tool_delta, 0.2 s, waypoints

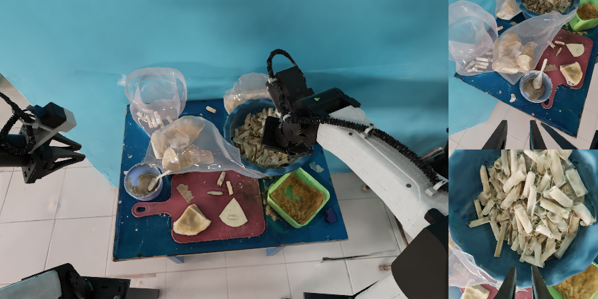R 127 588 320, -9 95 28, 97 15 -20, 17. L -300 498 251, 62 72 33, 47 0 -88, 23. Camera 735, 0 89 46, 100 0 0

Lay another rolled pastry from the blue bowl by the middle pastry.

R518505498510493490501 L500500500500500500501
